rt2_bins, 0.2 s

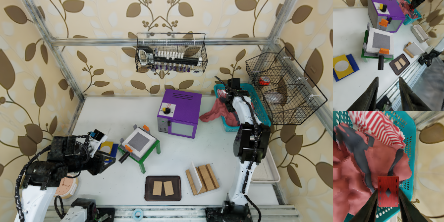R 519 -439 150, 40 -49 -77, 6 -83 56, 39. L 168 193 254, 42 -61 -67, -56 -76 33, 40. Camera -123 -40 907, 63 1 -78, 0 -100 -1

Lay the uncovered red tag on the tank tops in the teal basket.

0 128 128 125 129 127 128 185 140 128 129 147 133 135 147
